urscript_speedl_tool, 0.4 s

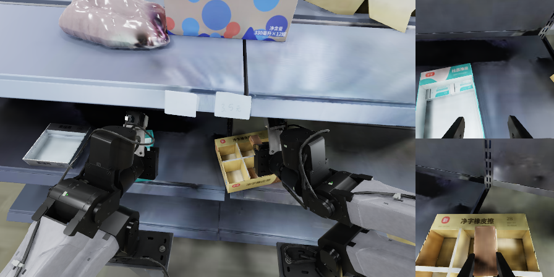R 151 475 365, -25 49 84, 96 4 27, 23. L -143 461 338, 11 55 83, 99 0 -13, 49. Camera 574, 2 77 64, 100 -2 0

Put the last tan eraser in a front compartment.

speedl(in_tool([-0.034, -0.104, -0.074, 0.12, -0.34, -0.04]), a=5) # right
rq_move(207) # right
speedl(in_tool([0.000, 0.000, 0.000, 0.00, 0.00, 0.00]), a=5) # left
rq_move(116) # left
